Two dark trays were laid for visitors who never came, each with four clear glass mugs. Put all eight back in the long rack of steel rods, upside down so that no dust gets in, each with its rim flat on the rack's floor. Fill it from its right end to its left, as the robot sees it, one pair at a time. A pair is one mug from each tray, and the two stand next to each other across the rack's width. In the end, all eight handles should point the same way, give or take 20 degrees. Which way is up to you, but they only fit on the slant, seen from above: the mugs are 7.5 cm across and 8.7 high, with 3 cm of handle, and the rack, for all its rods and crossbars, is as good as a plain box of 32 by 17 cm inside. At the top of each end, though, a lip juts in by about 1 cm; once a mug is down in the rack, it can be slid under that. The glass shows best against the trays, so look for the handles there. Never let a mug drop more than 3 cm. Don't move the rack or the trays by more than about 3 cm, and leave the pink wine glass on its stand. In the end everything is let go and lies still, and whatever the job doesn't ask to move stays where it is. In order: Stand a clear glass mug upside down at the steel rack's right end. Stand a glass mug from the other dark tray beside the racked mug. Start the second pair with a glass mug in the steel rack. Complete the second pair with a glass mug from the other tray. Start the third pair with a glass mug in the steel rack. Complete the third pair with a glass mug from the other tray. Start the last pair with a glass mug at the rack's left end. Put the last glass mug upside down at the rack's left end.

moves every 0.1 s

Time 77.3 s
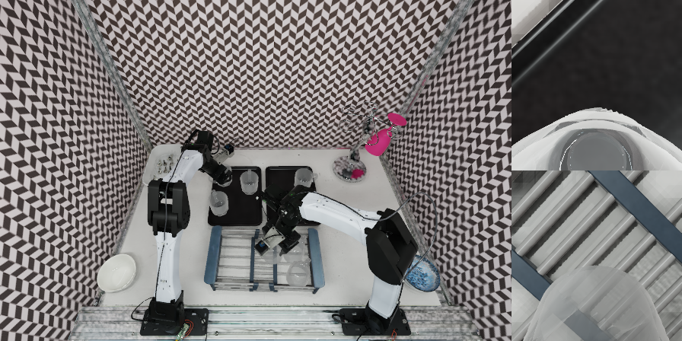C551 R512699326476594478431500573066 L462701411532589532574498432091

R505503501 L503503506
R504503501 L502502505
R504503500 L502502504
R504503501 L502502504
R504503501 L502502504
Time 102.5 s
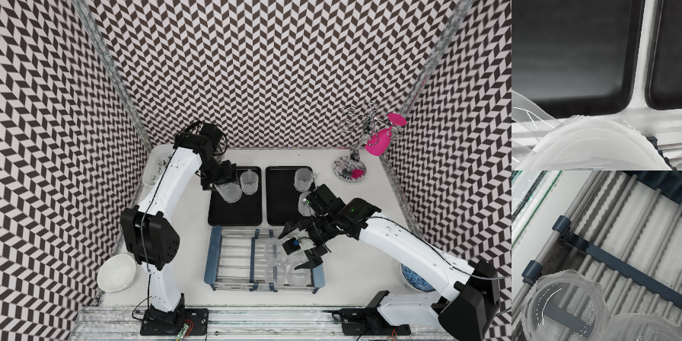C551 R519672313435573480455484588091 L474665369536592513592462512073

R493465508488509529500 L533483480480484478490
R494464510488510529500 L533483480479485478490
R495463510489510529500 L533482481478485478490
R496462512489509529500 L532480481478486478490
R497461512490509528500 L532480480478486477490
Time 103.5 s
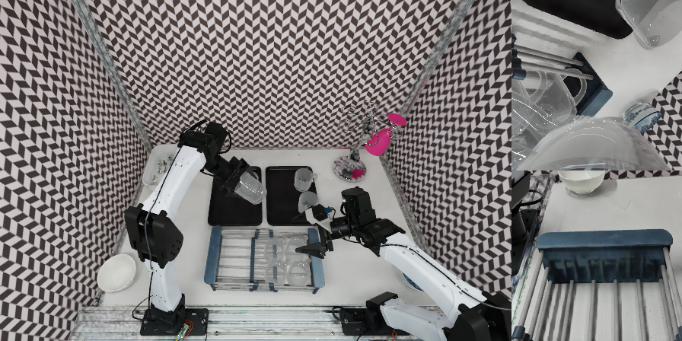C551 R523662323404527495497509600091 L492657361568573496559449563073

R503459512492510525500 L529473477475489477490
R505457513493511526500 L528467476476490477490
R506453514495511526500 L527462476477490476490
R505453511498510524500 L523462478480493478490
R505453509502508521500 L520464479483495480490
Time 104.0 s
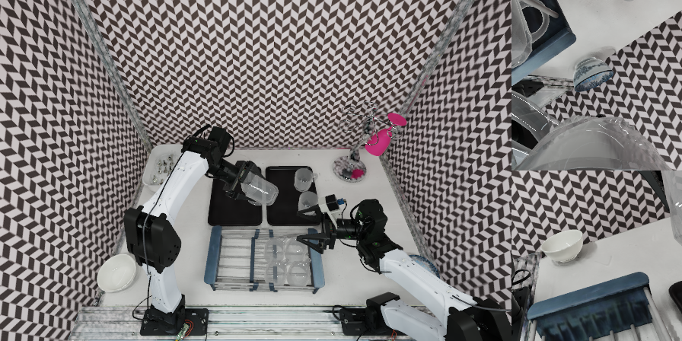C551 R526657329400504509510528595091 L500653356580559490540459582073

R505457507503508518500 L517467482485496482490
R506462507503508517500 L515470481486497483490
R508465509500510519500 L516469478483497482490
R510465511497512522500 L517468475481496481490
R511466511497512521500 L514469476483497483490
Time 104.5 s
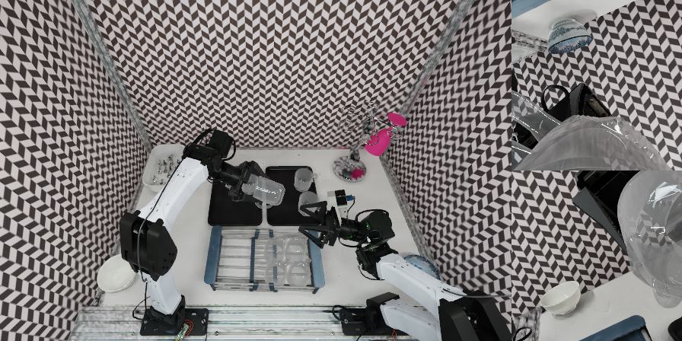C551 R528651333403489521515540590091 L505651352587548489528471592073

R510466509499511519500 L511470479486499485490
R509467507500510517500 L509471483490501486490
R509471506499509516500 L507476483491501488490
R508474506498509515500 L505479483493502489490
R507476504498508515500 L504479484495503490490
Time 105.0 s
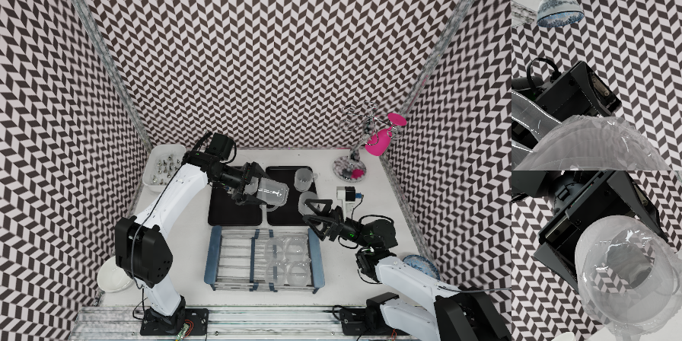C551 R531647338409478536520551583091 L507649350590542489521479596073

R506476504498507515500 L503478485497504490490
R507476504498508515500 L502480485498505491490
R508474505497509517500 L502481484498505491490
R509473505495510519500 L502481484498505491490
R507472503497509517500 L502483486498504492490
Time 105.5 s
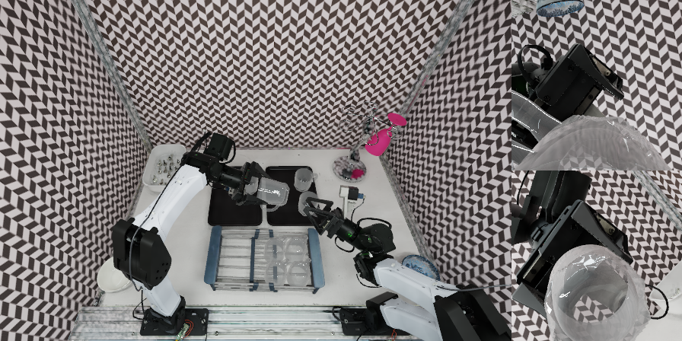C551 R533646342417472548521565573091 L507646349591539488521480596073

R505472500500507515500 L502486489498504494490
R501474498504504512500 L501492494499503496490
R497477496505502509500 L501497498499502498490
R495478496507501507500
R494476497508501506500
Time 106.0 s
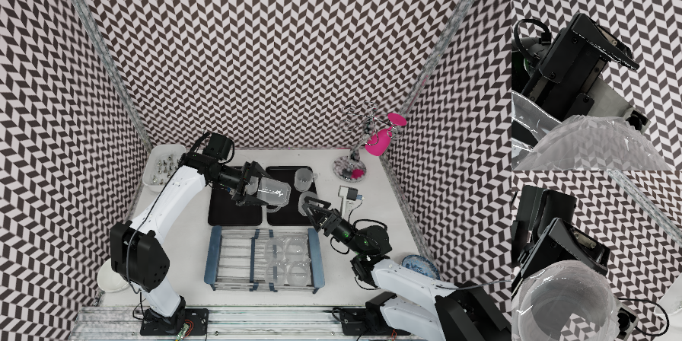C551 R531645343421470554520570569091 L508643346593534485523480595073

R490474499509502506500
R485471500510502507500
R480468501511501507500 L500501502
R481467502511502507500 L500501502
R487466501512502507500 L500501502
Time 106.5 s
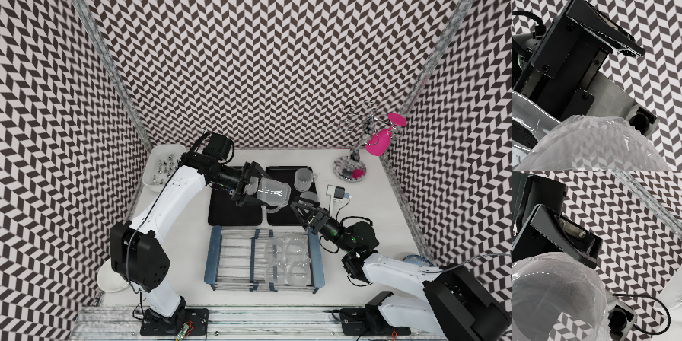C551 R523647345421472554520571567091 L508643346593534485523480595073

R490466499512502507500 L500502502
R491467498512501507500 L500502502
R490468497511500507500 L500502502
R490469497510500507500 L501502502
R492470497510500507500 L501502501
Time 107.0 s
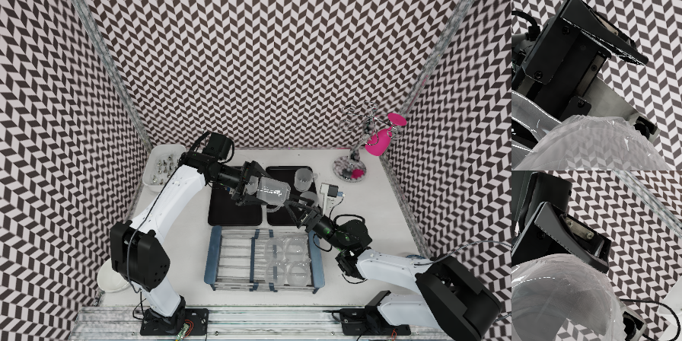C551 R519646346421471553520570568091 L508643347593535485523479595073

R493471498509500507500
R492472498509500506500
R491473498509500506500
R492474498508500506500
R496476497507500506500
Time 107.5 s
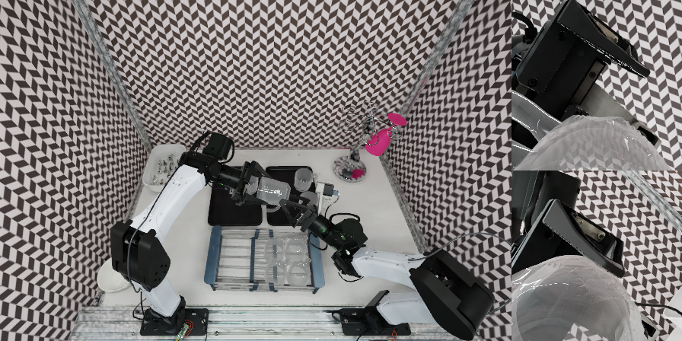C551 R516645346420469552519569570091 L508643347593535485523479595073

R499476497507501506500
R499476497507501506500
R500476497507501505500
R500477498507501505500
R500479497507500505500
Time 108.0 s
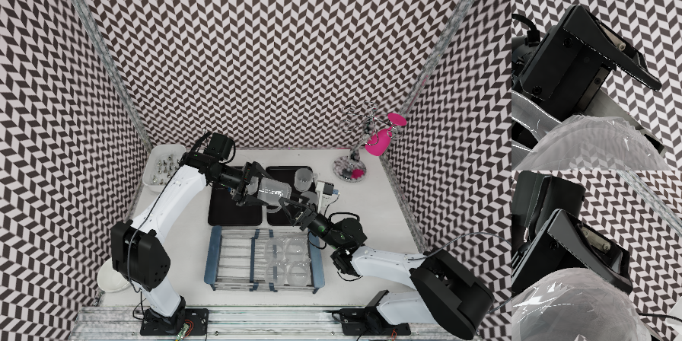C551 R516643347422467552519568571091 L508643346592535484524479595073

R500483496506500504500 L498500501
R500489496504499503500 L498500501
R500494498 L498500501
R500498499 L498500501
hold
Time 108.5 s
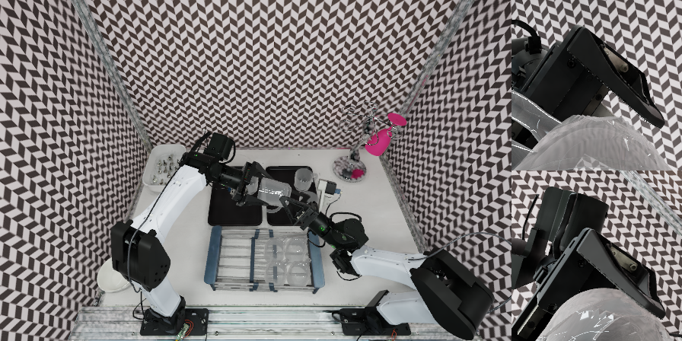C551 R516639346423462551516565574091 L508643346592535484524479595073

hold
hold
hold
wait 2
R500501500499500500460
R500501500499500500460
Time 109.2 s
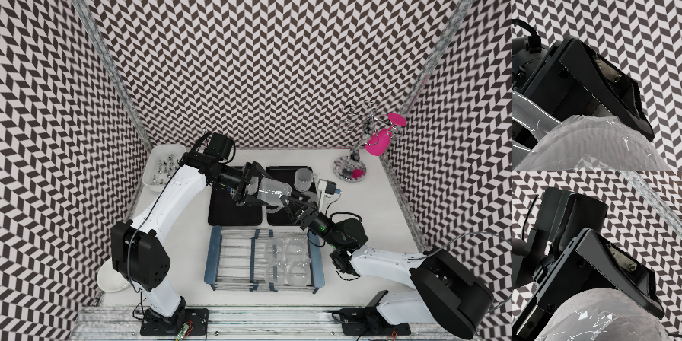C551 R516639346423462551517565574069 L508643346592535484524480595073

R500501500499500500460
R500500499500500500460
R500500499500500500460
R500500499500500500460
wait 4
R500499499
hold
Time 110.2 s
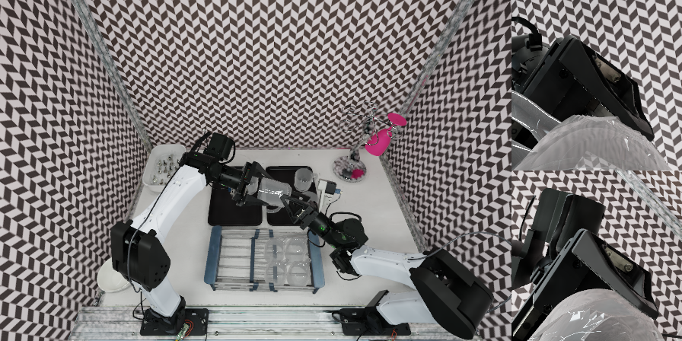C551 R516639346423462551517566574066 L508643346593534484524480595073

L499502500499499500519
R500499498 L499502499499500501519
R503499497501499500490 L494502497498500501517
R507495495503498501490 L490502495496501502500
R513494491505497500490 L478502499497501502500
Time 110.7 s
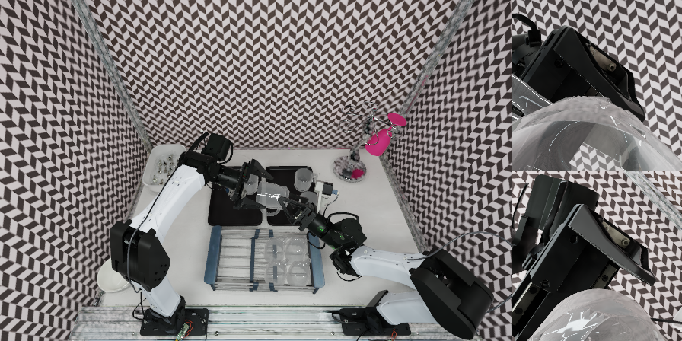C551 R515642345420467550517567572066 L506643346593534484523481595091

R517494487505495498490 L468501503499501501500
R513496487508492494490 L466503511506499501500
R504500485511488490490 L469509516512498501500
R496505487511487488490 L480511511513498501500
R493507489510488488490 L489509507514499501500
